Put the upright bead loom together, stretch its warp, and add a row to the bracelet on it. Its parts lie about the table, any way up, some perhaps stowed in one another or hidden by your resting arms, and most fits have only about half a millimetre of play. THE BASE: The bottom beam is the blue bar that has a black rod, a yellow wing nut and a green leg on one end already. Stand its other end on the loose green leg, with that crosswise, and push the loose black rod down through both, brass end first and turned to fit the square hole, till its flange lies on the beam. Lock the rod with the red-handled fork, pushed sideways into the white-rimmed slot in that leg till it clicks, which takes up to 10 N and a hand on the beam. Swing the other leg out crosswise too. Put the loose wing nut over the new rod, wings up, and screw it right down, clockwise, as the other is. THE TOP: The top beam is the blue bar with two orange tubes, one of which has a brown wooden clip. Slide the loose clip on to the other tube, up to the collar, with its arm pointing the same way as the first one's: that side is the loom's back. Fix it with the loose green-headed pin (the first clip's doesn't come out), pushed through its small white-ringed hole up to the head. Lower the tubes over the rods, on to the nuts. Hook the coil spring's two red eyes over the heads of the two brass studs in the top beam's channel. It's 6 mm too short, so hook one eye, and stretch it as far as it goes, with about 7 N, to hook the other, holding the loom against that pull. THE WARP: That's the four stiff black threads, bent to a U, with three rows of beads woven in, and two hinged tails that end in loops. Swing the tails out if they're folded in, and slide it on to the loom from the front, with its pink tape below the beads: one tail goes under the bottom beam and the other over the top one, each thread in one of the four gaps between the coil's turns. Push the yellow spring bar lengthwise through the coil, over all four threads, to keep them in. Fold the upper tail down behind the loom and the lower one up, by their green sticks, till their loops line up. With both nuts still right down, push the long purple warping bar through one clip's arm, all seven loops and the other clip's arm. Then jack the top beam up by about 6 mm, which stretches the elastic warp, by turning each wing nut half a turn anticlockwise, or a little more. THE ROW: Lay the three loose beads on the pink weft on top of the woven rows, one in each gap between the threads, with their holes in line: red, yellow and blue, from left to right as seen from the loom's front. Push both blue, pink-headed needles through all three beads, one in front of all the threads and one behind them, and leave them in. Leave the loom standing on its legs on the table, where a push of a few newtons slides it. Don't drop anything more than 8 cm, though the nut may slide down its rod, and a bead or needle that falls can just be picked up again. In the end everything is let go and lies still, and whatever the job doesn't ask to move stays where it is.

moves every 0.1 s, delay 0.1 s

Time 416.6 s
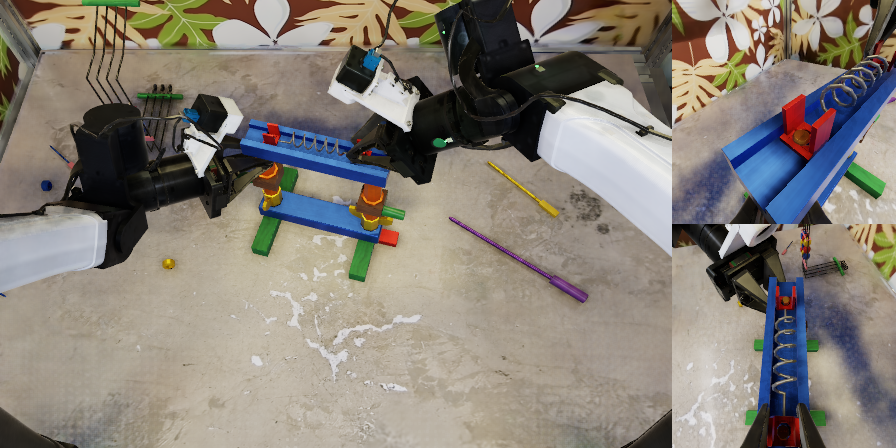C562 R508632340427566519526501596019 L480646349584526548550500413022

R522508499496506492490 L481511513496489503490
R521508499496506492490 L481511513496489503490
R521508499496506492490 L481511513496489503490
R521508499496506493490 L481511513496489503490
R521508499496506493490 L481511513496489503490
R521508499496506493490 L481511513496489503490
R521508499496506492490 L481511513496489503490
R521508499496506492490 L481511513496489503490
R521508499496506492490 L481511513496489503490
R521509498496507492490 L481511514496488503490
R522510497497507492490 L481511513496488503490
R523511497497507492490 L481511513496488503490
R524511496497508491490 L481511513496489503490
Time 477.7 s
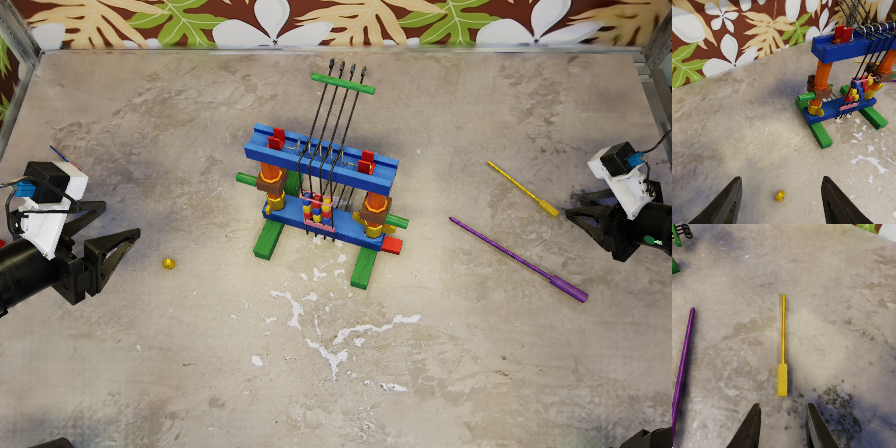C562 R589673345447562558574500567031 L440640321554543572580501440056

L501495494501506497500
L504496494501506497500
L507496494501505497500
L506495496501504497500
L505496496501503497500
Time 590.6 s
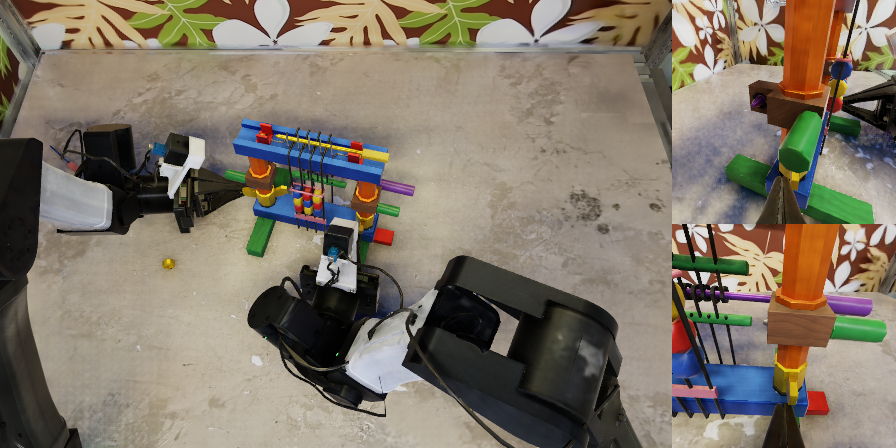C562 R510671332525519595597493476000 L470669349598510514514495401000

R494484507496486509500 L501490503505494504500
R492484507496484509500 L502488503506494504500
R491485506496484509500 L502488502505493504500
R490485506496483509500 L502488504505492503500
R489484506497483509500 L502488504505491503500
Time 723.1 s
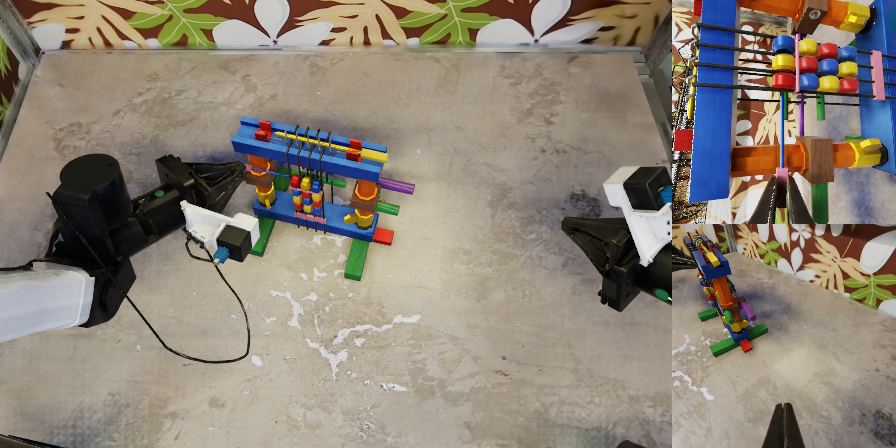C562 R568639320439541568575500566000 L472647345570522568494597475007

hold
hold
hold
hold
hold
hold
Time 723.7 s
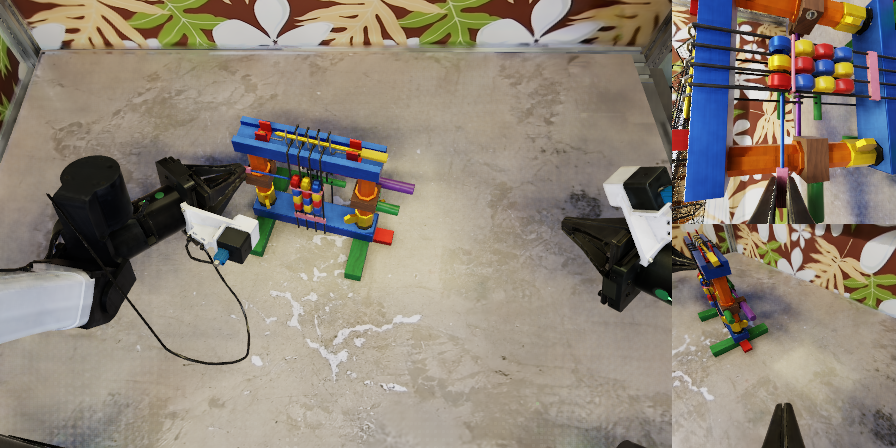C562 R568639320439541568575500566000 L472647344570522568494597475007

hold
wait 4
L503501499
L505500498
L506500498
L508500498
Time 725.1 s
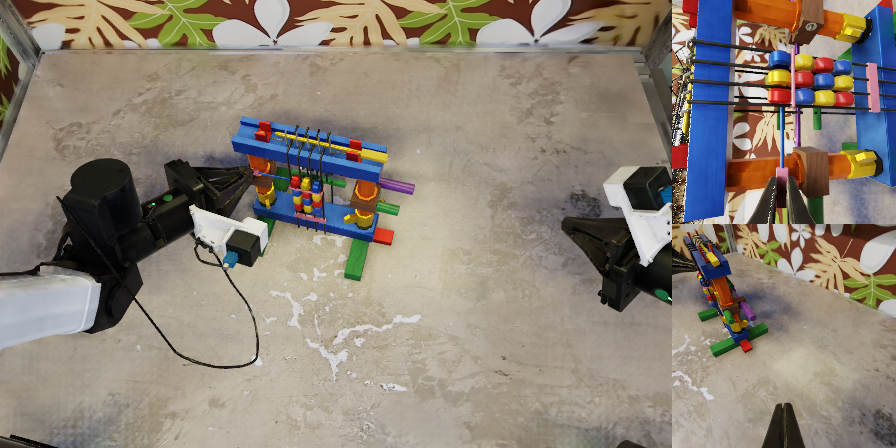C562 R568639320439541568575500566000 L475648343570523568494596474007

L508499498
L507498499
L505498499
L503498499
L502498500
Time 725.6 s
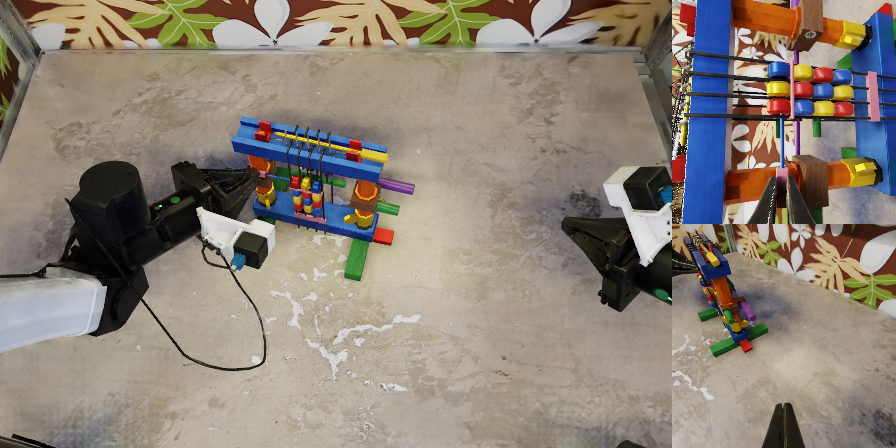C562 R568639320439541568575500566000 L476648343570523568494596474007

L502498500
L502498500
L502498500
L502498500
hold
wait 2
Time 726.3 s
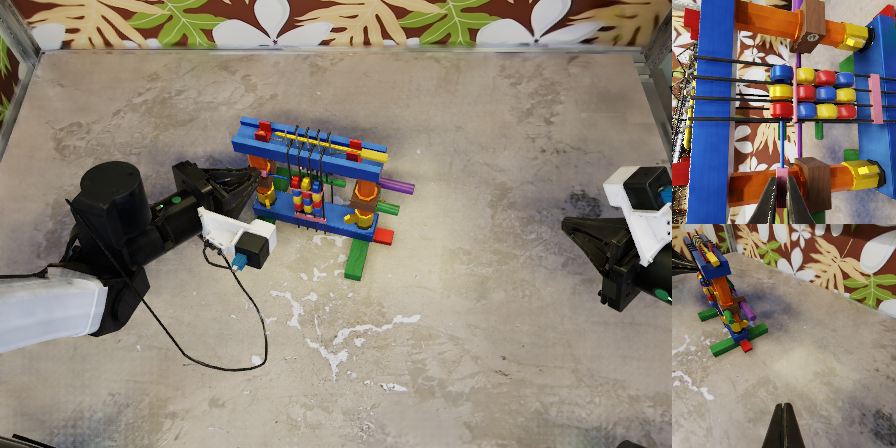C562 R568639320439541568575500566000 L477647343570522568494597475007

hold
L502501499
L505501499
L507501498
L507502498
L506503499
L506503499
L506503499
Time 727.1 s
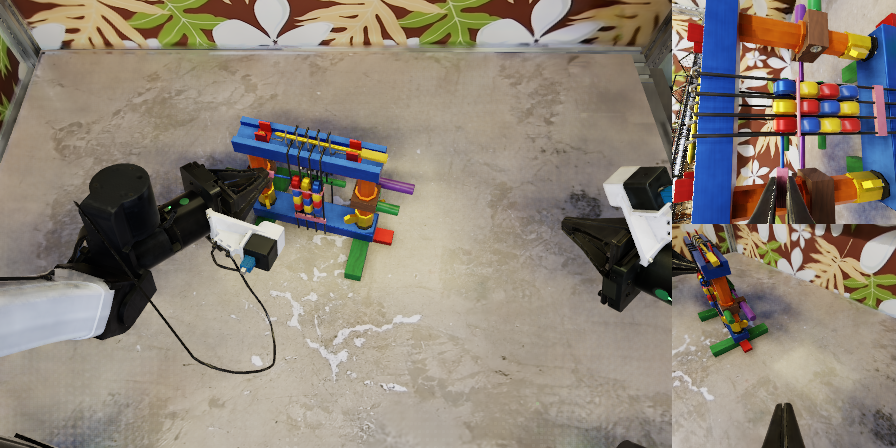C562 R568639320439541568575500566000 L480646342570521568494597476007

L507504498
L507504499
L507504499
L507504499
L507504499
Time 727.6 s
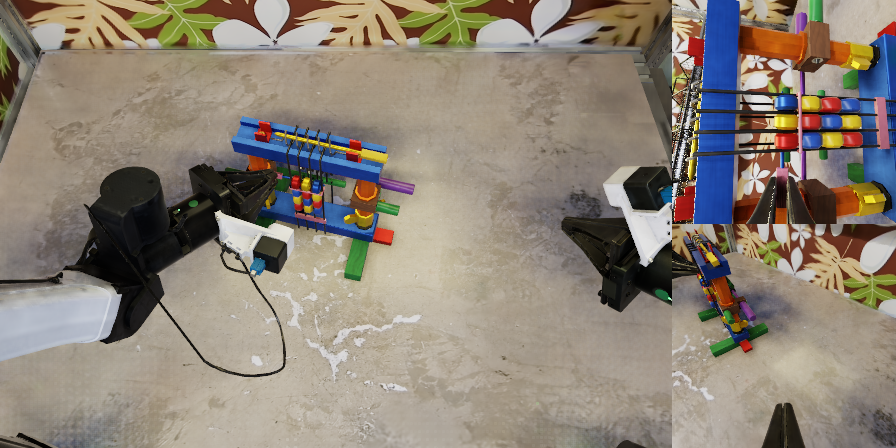C562 R568639320439541568575500566000 L483646341570521568494597476007

L505504499
L503504500
L502505500
L502505500
L502504500
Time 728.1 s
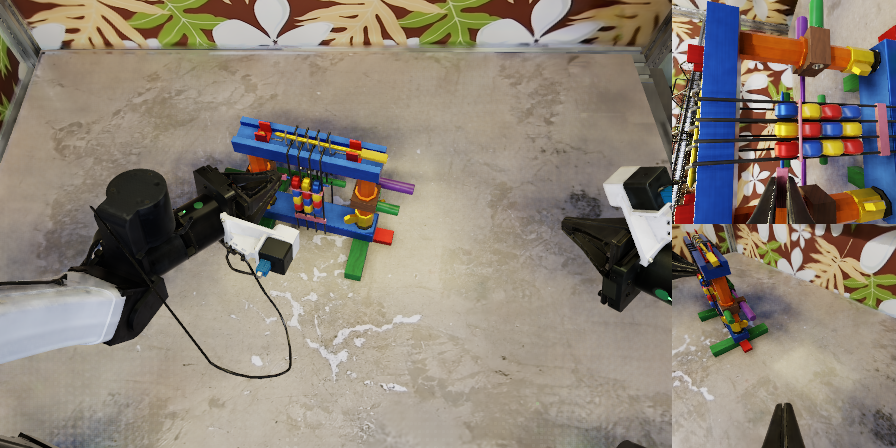C562 R568639320439541568575500566000 L484646341570521569494597476007

L501505500
L501504500
L501504500
L501504500
L501503501
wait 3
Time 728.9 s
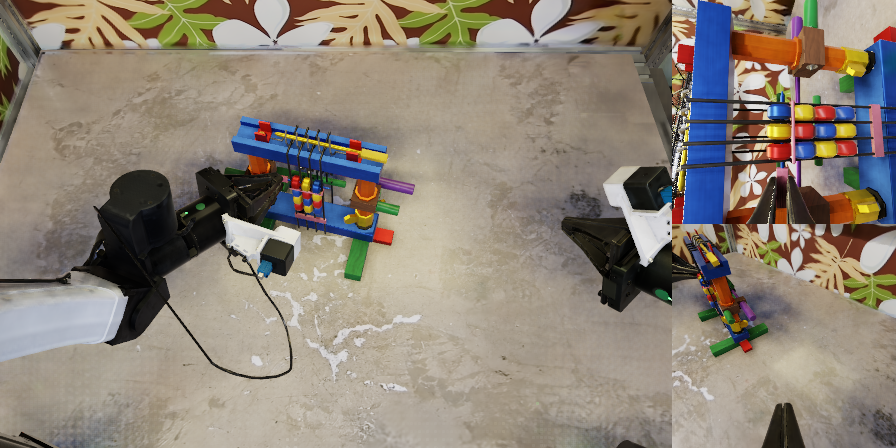C562 R568639320439541568575500566000 L484648341570522568494597475007

hold
L500499500500500500523
L500499500500500500523
L500499500500500500518
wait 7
L496498497
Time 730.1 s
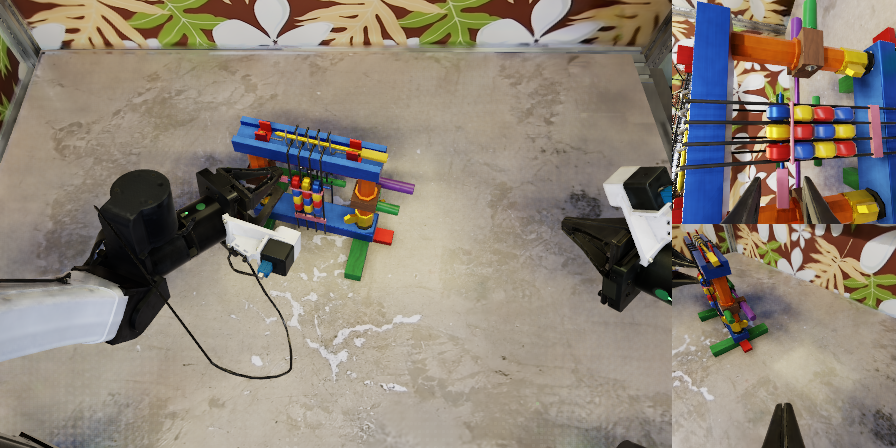C562 R568639320439541568575500566000 L484648341570522568494597475030

L491497493
L487496489
L485496484
L483499484
L483502484
L474499483499499501500
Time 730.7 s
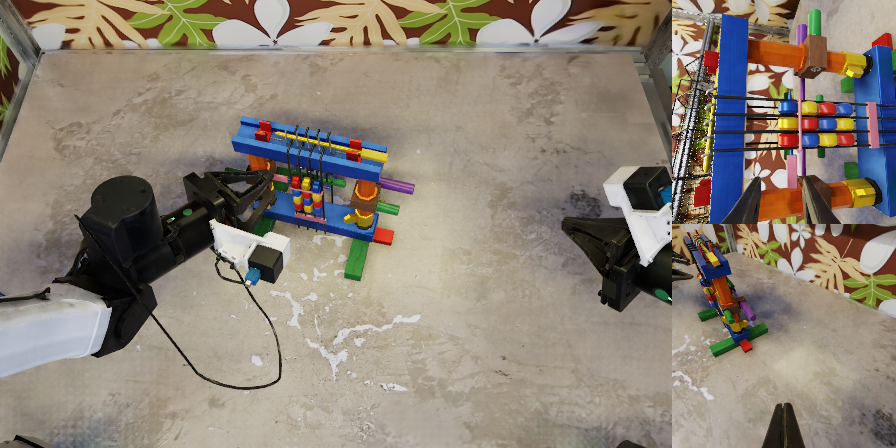C562 R568639320439541568575500566000 L481645337570521568495597476030

L464497481498498500500
L461495481499497500500
L462496491498494495500
L464501501496490492500
L472506504495491492500
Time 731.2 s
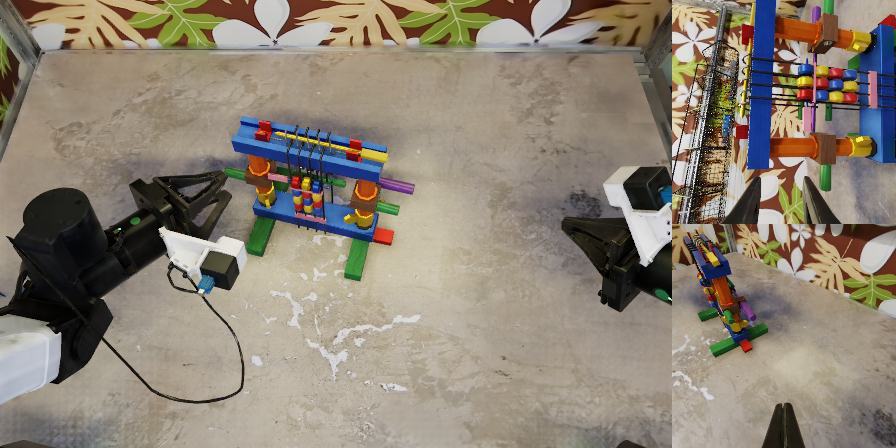C562 R568639320439541568575500566000 L468639334566517573500597477030

L471501508497488489500
L469498512499486486500
L463499514499482484492
L461498514499480483492
L461496512500478482495
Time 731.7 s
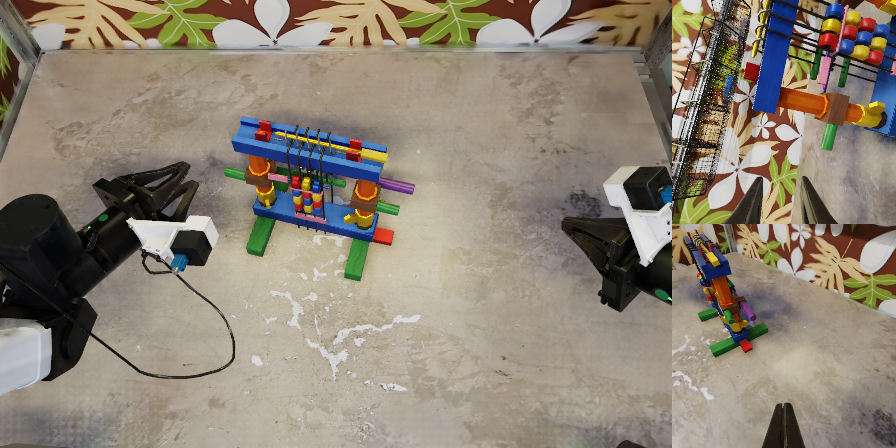C562 R568639320439541568575500566000 L456640338556513582518595473024

L460495511501477482500
L460498509501476482500
L459499508501475482500
L459499506502475481500
L459500504502475481500
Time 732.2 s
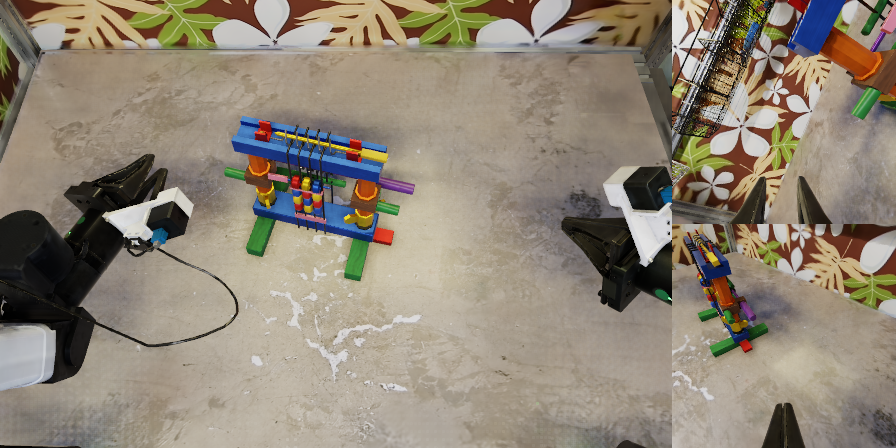C562 R568639320439541568575500566000 L445641342537505593543588478022

L459501501502474481500
L459500500502474482500
L459501498502473482500
L460503497502474482500
L460506494501474481500
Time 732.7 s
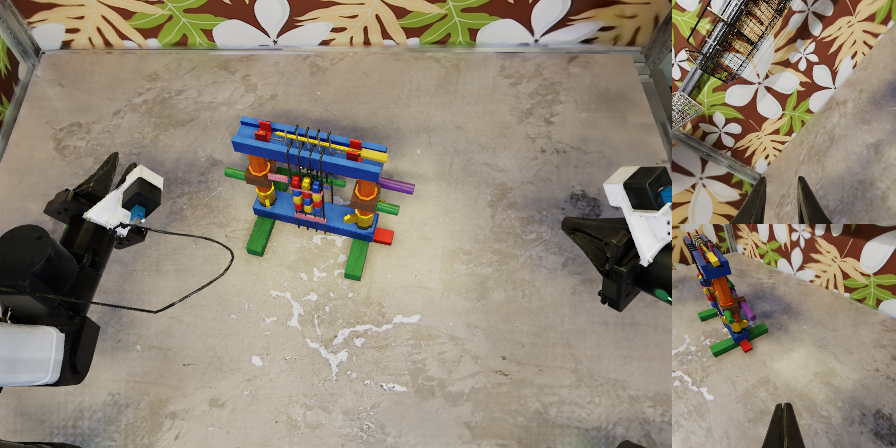C562 R568639320439541568575500566000 L433643344511501599564576492022

L462507493501474481500
L463508491501474481500
L463510490500474482500
L463512488500474482500
L464513487500474482500
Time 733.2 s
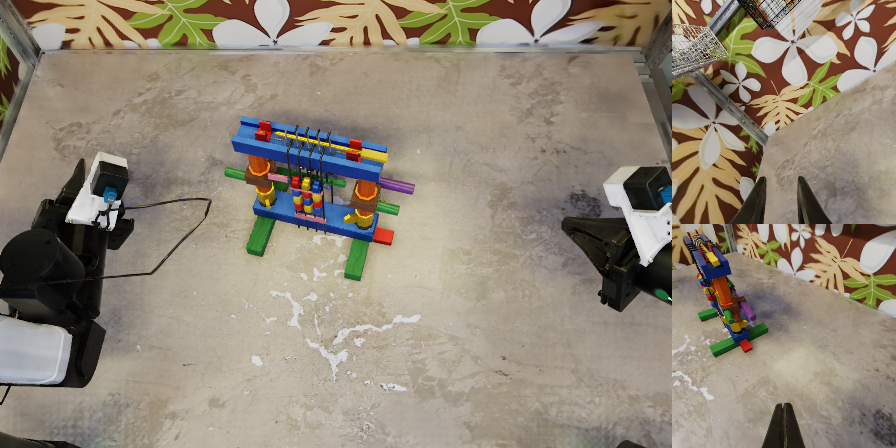C562 R568639320439541568575500566000 L422645344484503599579560511022

L465517486498475482500
L465519485498475482500
L465520484497474482500
L465519484498474482500
L466518484498474482500
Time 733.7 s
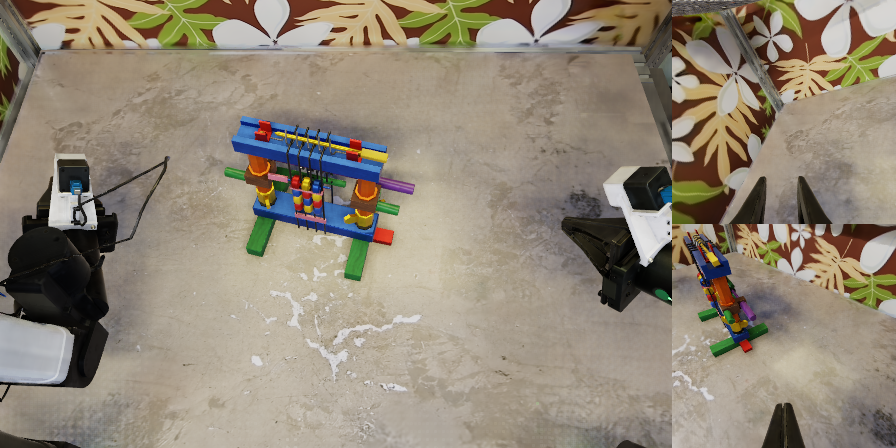C562 R568639320439541568575500566000 L412650341460511591585542532022

L467515483499474482500
L466515481499474482500
L466517479499474483500
L466520476498474483500
L466522474497474483500
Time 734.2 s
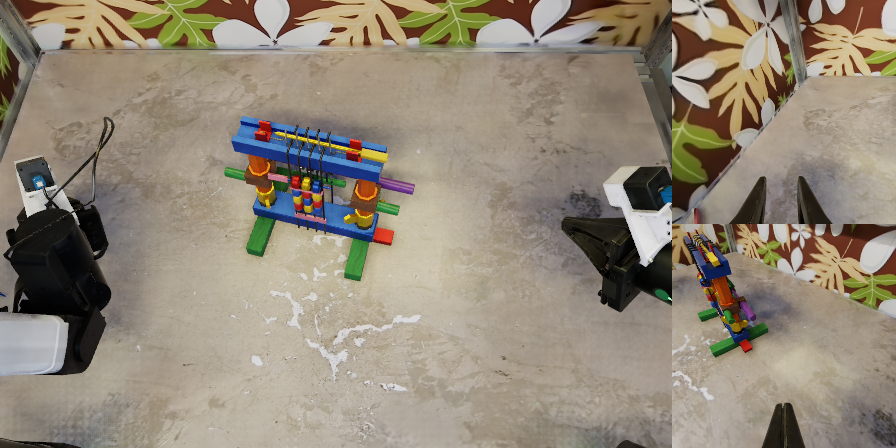C562 R568639320439541568575500566000 L403656337442523578581523553022

L467521473497474483500
L467520472497474483500
L468522469497474484500
L468524466496474484500
L469524464496475485500
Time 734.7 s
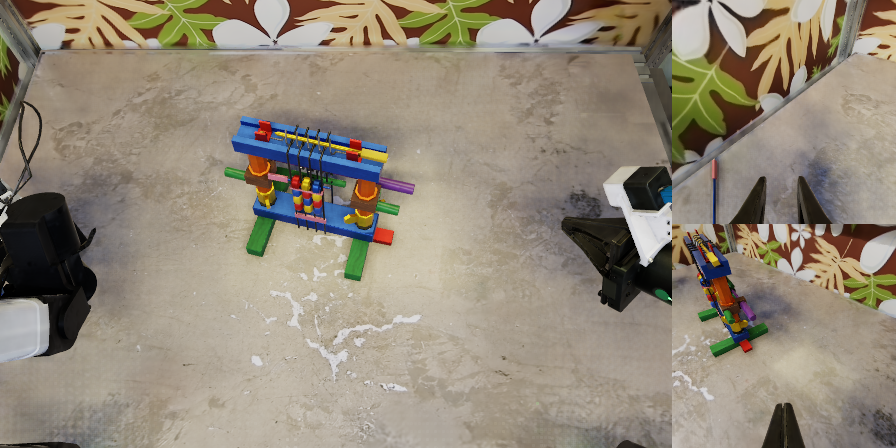C562 R568639320439541568575500566000 L393663331430540560567507574022

L472521465496478487500
L477517469497482489500
L482514474498487492500
L486511479498491495500
L488508483499493497500
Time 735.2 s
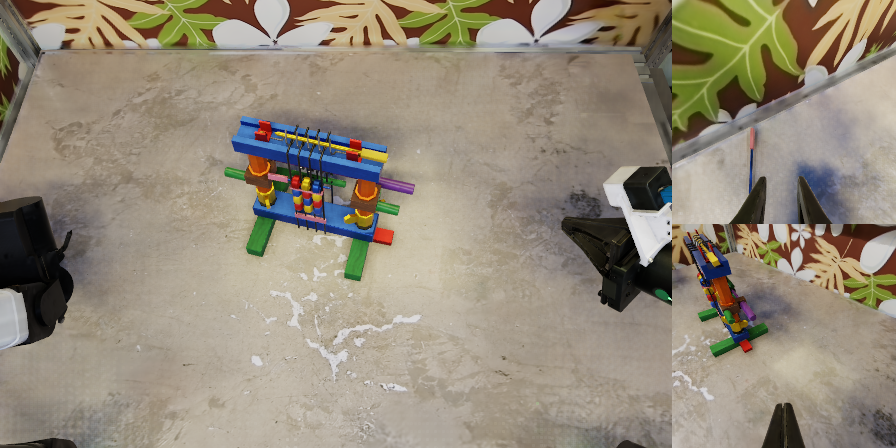C562 R568639320439541568575500566000 L384670321426553542550500587022

L490507485498495498500
L491507485498496499500
L491508484497496499500
L492509483497496499500
L492510483497496499500
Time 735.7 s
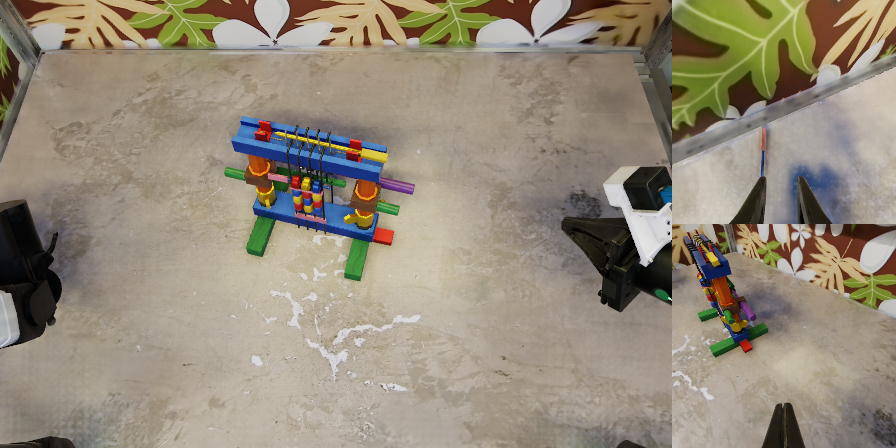C562 R568639320439541568575500566000 L381671319427555539546497589022

L494510484497497500500
L495508486497497500500
L496506488497498501500
L497505489497498501500
L497505489497498501500
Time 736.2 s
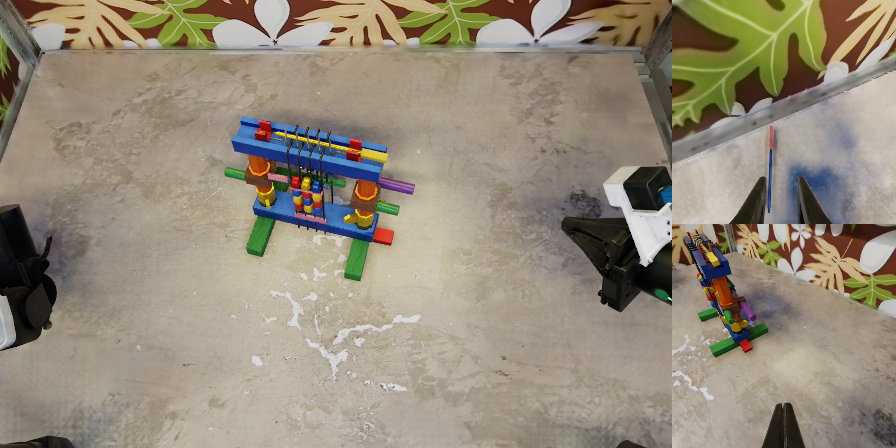C562 R568639320439541568575500566000 L380672318427557538544497590022

L497505489497498501500
L497504491498498501500
L497502494
L498499497
L498498499
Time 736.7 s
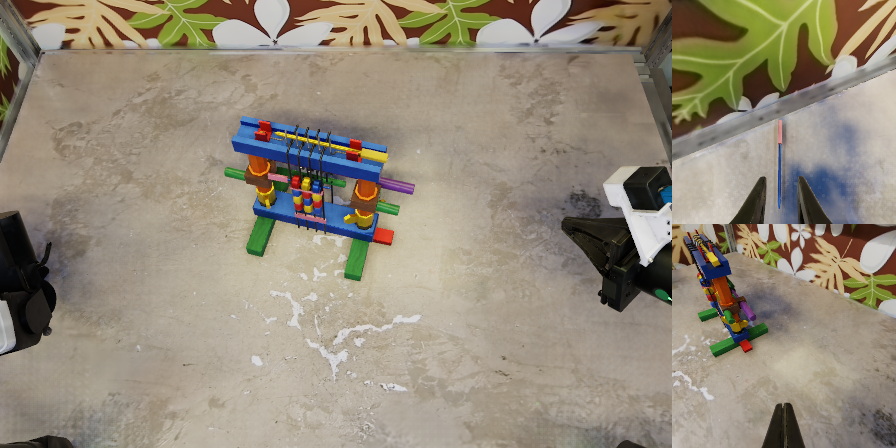C562 R568639320439541568575500566000 L380674315427558536543498590022

L498499499
L499499499
hold
hold
hold
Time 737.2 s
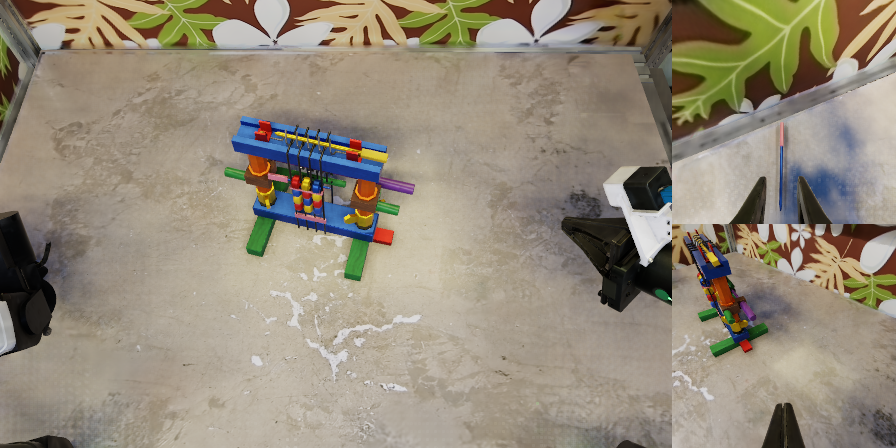C562 R568639320439541568575500566000 L379673315426557536543499590022

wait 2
L498502501
L497505502
L496506502
L496508502
L495507503
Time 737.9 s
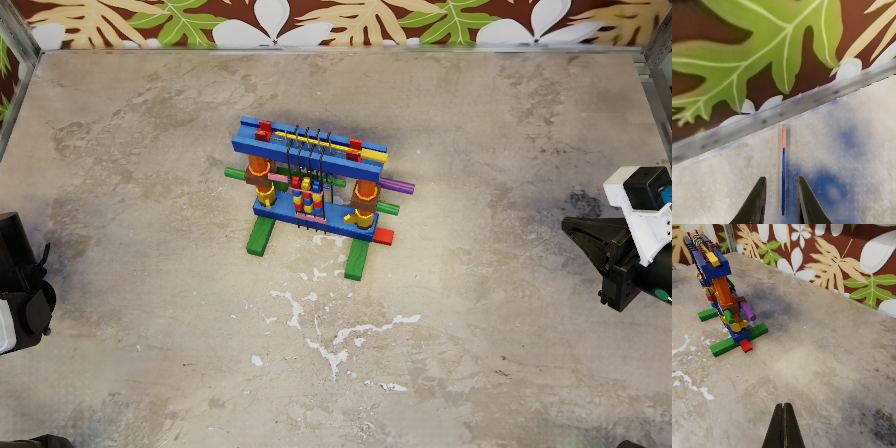C562 R568639320439541568575500566000 L378674315425557535542500591022

L496507504
L497508505
L497508506
L497507506501503499500
L497507507501503499500
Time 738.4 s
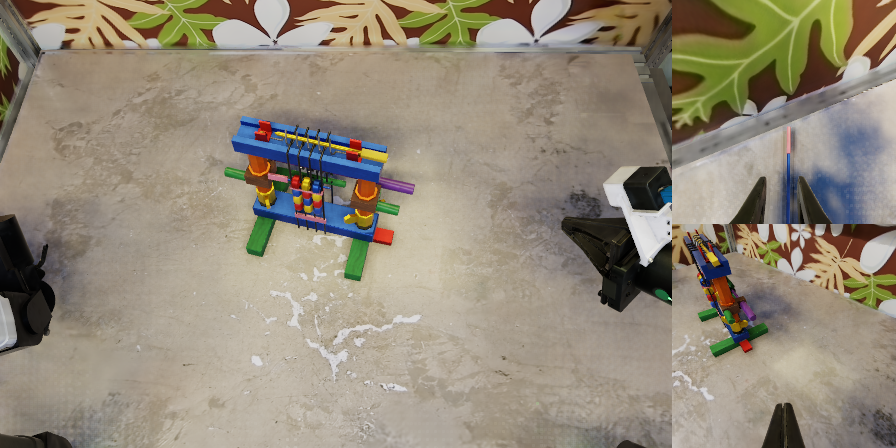C562 R568639320439541568575500566000 L376677315424556533541501591022

L498507508501503499500
L499508507501503498500
L498508507501503498500
L497507508502502498500
L497507508502502498500
